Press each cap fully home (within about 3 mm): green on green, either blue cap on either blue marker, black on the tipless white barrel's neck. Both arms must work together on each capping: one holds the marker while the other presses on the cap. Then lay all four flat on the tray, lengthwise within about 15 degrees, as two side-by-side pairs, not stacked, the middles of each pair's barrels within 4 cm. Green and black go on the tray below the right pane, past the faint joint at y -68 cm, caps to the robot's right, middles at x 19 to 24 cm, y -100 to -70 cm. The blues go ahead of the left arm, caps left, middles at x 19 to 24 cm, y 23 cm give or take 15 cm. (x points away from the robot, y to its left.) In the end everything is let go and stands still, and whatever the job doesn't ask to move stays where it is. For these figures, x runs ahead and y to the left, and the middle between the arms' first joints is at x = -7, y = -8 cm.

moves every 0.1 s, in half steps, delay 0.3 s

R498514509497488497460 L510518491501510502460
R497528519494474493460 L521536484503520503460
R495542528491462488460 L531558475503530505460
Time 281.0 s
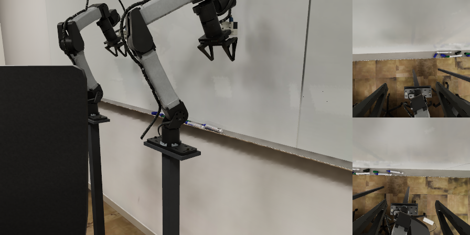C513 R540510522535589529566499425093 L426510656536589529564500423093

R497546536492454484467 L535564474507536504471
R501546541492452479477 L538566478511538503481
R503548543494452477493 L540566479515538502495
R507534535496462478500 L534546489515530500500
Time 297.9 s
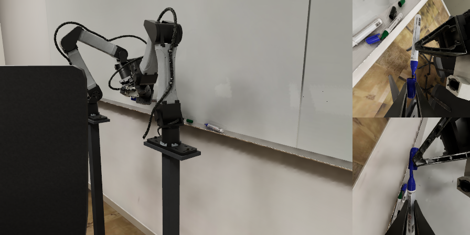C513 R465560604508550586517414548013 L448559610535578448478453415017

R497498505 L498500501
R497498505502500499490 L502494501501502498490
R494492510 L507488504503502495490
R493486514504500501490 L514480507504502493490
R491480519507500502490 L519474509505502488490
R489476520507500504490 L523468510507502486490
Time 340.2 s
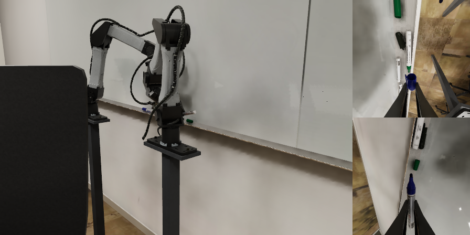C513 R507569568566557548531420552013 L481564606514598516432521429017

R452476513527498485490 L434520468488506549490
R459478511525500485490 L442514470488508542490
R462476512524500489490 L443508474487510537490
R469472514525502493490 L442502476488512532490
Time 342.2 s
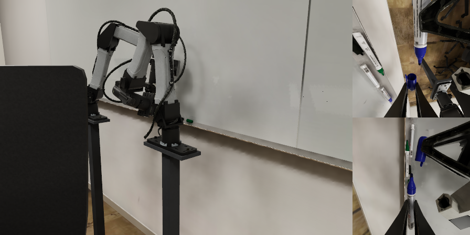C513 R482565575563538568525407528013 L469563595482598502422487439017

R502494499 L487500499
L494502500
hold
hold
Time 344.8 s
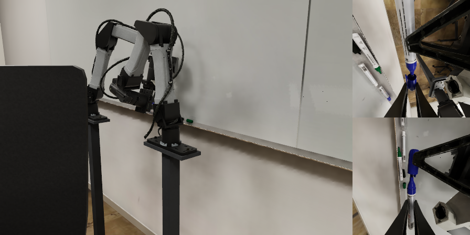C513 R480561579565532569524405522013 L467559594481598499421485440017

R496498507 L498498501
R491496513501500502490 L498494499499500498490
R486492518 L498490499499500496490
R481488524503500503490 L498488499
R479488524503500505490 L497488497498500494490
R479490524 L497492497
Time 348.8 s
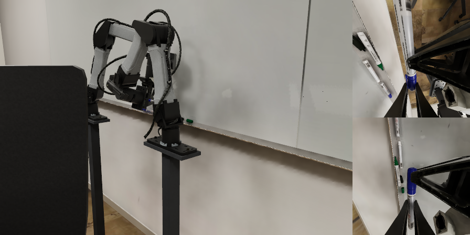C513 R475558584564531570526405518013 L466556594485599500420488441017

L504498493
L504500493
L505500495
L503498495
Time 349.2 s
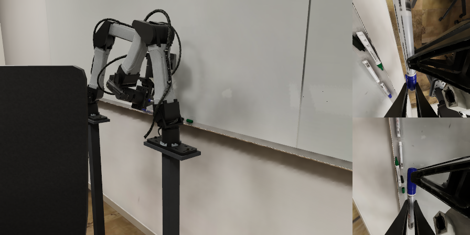C513 R475558584564531570526405518013 L466557594485599500420488441017

L503498495
R500502500 L499500498498500501520
R502502499498500499490 L500502500500500500520
L500500500502500499517
R505496497 L492502519507498504500
R507494496500502494490 L494492531512496505500
R509494494502502491490 L492482533512496507500
R503494505498502494490 L495464536512496507500
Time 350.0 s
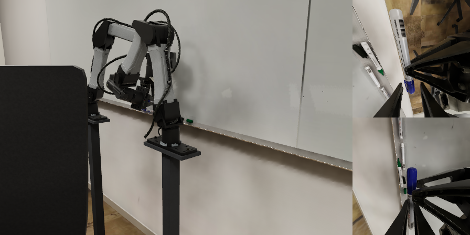C513 R474559585562534570529406520013 L467556590488599496419488443036

R496494518497502495490 L493452537512496507500
R488494534493502498490 L488438549511494503490
R482498542490502501490 L480428559509494502490
R486502533490500501490 L477438562509494502494
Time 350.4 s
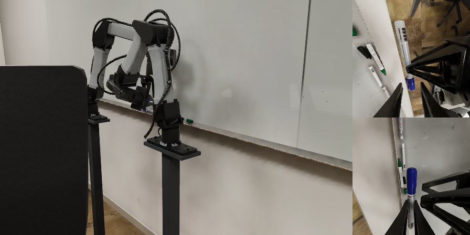C513 R474559585563535570529407520013 L469553589491599494419489443036

R486508533486498502490 L475434569505494497500
R486512535484498502490 L471436572505494495500
R483512544483498505490 L470430576504492493500
R480512549483498507490 L472428582503492487500
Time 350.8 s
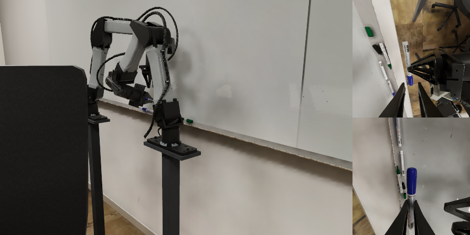C513 R471558592563537568531407521013 L470542592497600491419493442026

R481514546481498505490 L468430583502492485500
R481516546481498505490 L464436584503490487500
R487516530482496503490 L470458568504492493500
R490518532483496505490 L471466570504492493500
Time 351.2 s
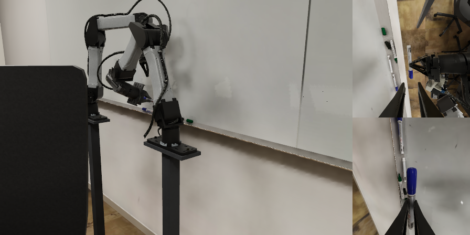C513 R468559601562543566535410525013 L468529599509599487421499439026

R489520538481496505490 L468470577506490492500
R483520552481496507490 L464464590505486488500
R489516536485496504490 L469474572507488494500
R490520534483496505490 L465480571507488494500
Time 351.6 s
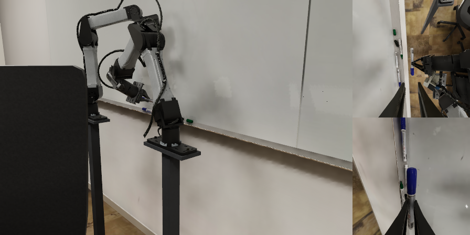C513 R465560608560549563539413531013 L464519607521596484423506436026

R489522538481496507490 L467486577507484496500
R486522549482496509490 L464486590507480494500
R490526550480494511490 L458490598507476496500
R492528548478494512490 L455498597507478496500
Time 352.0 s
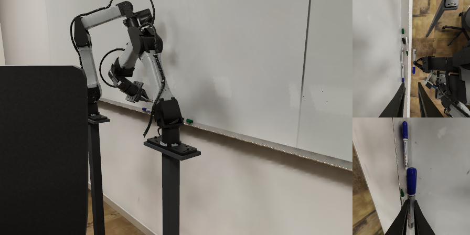C513 R463562616557555561543417535013 L460513616532593484429513431026

R493528543480494509490 L457508588506480500500
R492530541480492509490 L457516588505478503500
R493534537480492509490 L458520590503478503500
R494532531482492509490 L462522584503478505500
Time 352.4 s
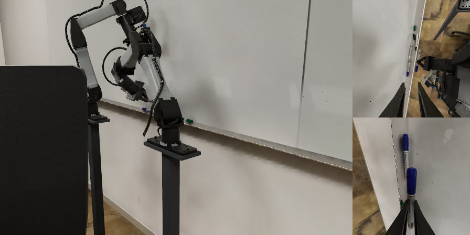C513 R461563626553562558548422539013 L455508629544589490440521423026

R496532530482492511490 L460524583503478505500
R496532524484492510490 L461526579503480505500
R495528522486492508490 L460526575503480505500
R496528516486492508490 L463526564502482506500
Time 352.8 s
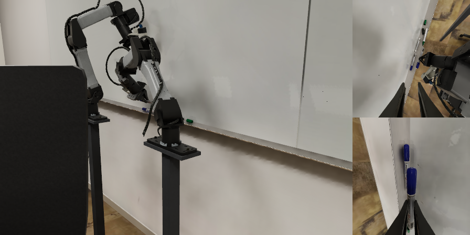C513 R461566634548568555552427544013 L450507641549587497451524416026

R495528512487494506490 L467526554500486506500
R496526507489494505490 L469526547500486508500
R497524503488494503490 L471524541500488508500
R498522501490494503490 L474524536499490511500
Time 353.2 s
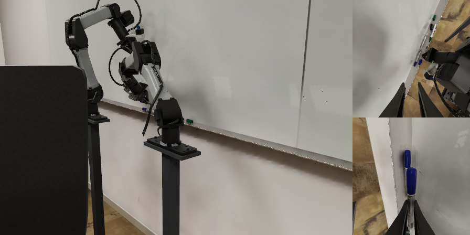C513 R461569639544572553555432548013 L446508650551586503460527412026

R496516501492496502490 L477524529499490511500
R496516501492496502490 L477524529497490511500
R496518501492496502490 L475526529497490511500
R498522499492496502490 L471526532497488511500
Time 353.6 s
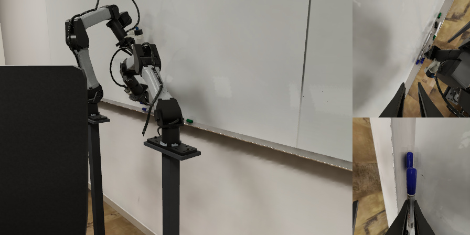C513 R461571640542575552556434550013 L444509654552585506463528411026

R499524498490496503490 L471528532495488512500
R499522498492496500490 L476528527495490512500
R499518498494496500490 L479526522495492512500
R499514496494498500490 L482528517495492512500
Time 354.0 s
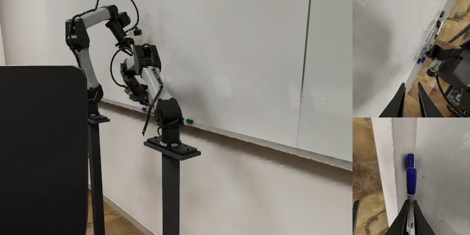C513 R461572641540576551556435551013 L443509656553585507465529411026

R497512497 L482526517495492512500
R497512497 L480526518495492512500
R497512495 L480524518495492512500
R498512494 L483522515495494512500
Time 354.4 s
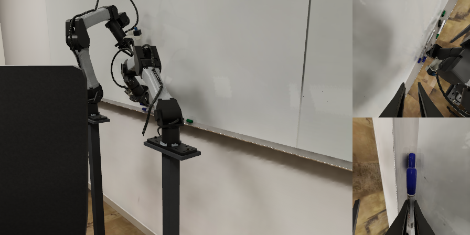C513 R461573641540577550557436552013 L442509657553584508466529410026

R499508496 L488520509495496512500
R499504498 L489514505496496509500
L490508503500498506500
L492504500
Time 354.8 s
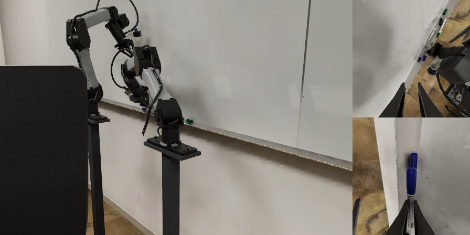C513 R461574641540577549556437554013 L441511659551585508468528409026

L496502499
hold
hold
hold
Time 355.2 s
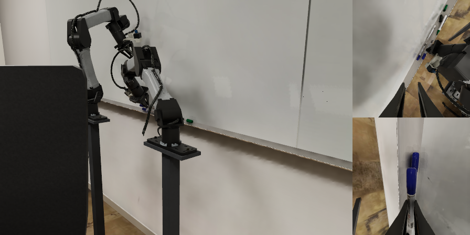C513 R461574641540578549556438554013 L440512659548587507468525409026

R493516514502500501490 L505498497
R489534528 L507500494502500499500
R487538530 L512500491504502499500
R492534523 L516500490506502498500
R495520512502500499490 L520498489509502496500
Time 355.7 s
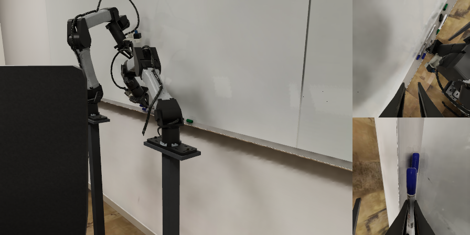C513 R460575642539578549556437554013 L440513659548588507468525409026

R497506511 L521498492509500496500
R494504510 L523498492511500495500
R495506512 L525496493511500495500
R496506509 L525498493511500495500
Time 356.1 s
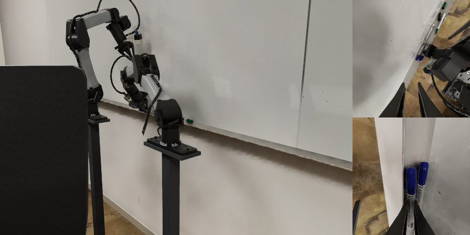C513 R459582645540578549556437554013 L441514657547588507466526410026

R496504507 L526498495511498495500
R501504496500500500514 L528498495513498494500
R505504486496500499509 L528496495513498493500
R506502484496500499507 L528496495513498493500
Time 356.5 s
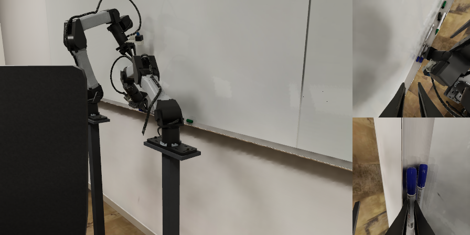C513 R459582646539577550556437553013 L443515654547587510463530412026

R503504479492498500500 L528494495514498490500
R505498474492498500500 L531496494514498490500
R506490469492498500500 L531496494513496488500
R511476462490498501500 L531494494513496488500
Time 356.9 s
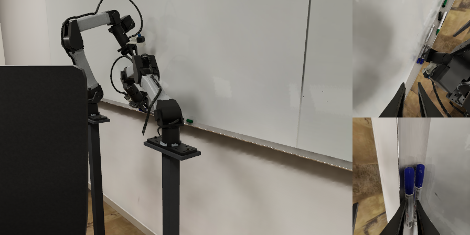C513 R459581647540576551556435552022 L446516652548587513462534414026

R510464460492498500500 L531494494511496489500
R512446458494498502500 L531494492511496487500
R509430456 L531494492511496487500
R526424450497500503500 L530496490509496487500
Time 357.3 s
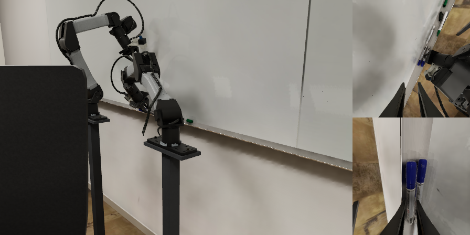C513 R460581644541577549556436553021 L449518649550585516461539417026

R541420446499502502500 L530494490509496487500
R537432453 L526492495507496488500
R545442453499502502500 L523494494505496488500
R551452451499502502500 L523494494505496488500
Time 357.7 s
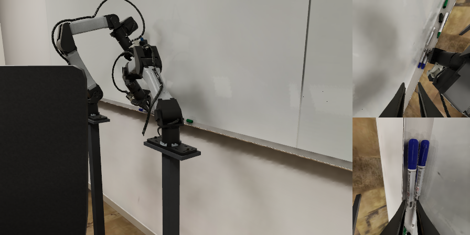C513 R464577636541579545555439557021 L452520646551584519460542419026

R557458442497502503500 L524496488503498489500
R539458461 L521492492503498489500
R535456462504500507500 L521494492503498489500
R536460457504500509500 L520496491501498489500
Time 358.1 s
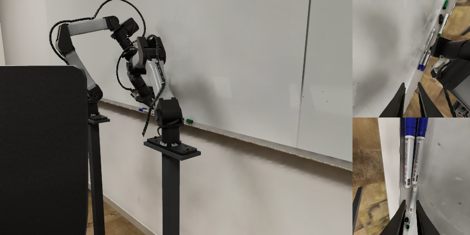C513 R472573627543581539555442560021 L453522643552583519460544419026

R546466438500500508500 L521500484501500489500
R536464457504500507500 L520496489501498489500
R536468457504500509500 L519496487499500490500
R535478452503498512500 L519498485500500492500
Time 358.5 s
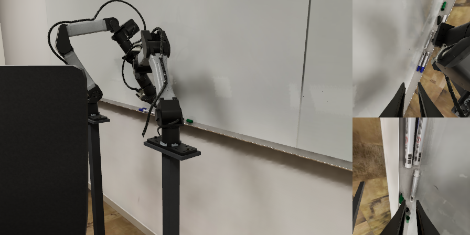C513 R480572618542584535557445562021 L454523641553583519460544420026

R539484438499498511500 L518502483498502492500
R531480459503500510500 L517500487500500492500
R523482469503500512500 L515498488500500492500
R515488471503498512500 L517496485500500492500
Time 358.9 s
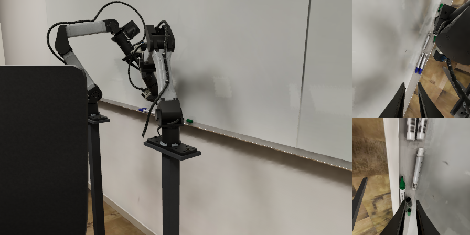C513 R487572609540586531559449563021 L455525638553583517458543420026

R516492465499498513500 L517498485498500492500
R517490469501498512500 L515498488498500492500
R509484481503498510500 L515494494499498490500
R501488489502496514500 L514496490499500490500
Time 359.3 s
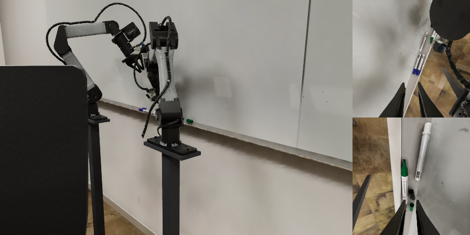C513 R492572603537588528562454564021 L455528636553584515456542420026

R497490497500496516500 L515496488498500492500
R498494499499496519500 L515498486498502492500
R498492499500496515500 L516496490498500492500
R492494502497496513500 L514496492498500492500
